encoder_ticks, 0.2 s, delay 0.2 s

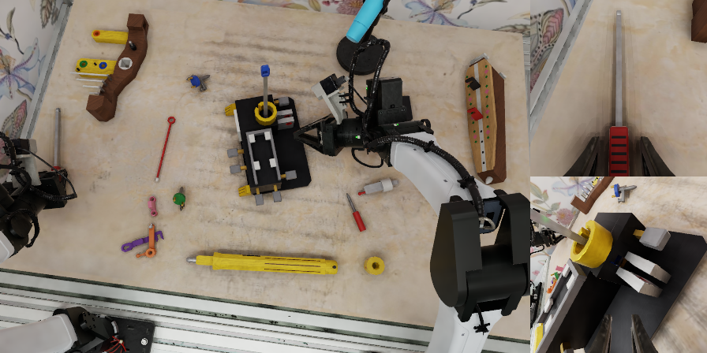R joints 15 132 88 -15 -58 -4, 444 -33 49, 4 89 -45, 63 -38 -68, 18. L joints 39 91 29 11 18 19, 297 479 15, 66 15 -73, 23 -97 1, 36. Camera 159 1 764, 25 4 -97, 13 -99 -1
2222,3551,3054,1876,1388,1999,18,2497,3082,2377,2177,2250,2265,36

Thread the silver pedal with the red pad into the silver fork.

2222,3551,3054,1876,1388,1999,18,2487,3096,2380,2203,2237,2253,37
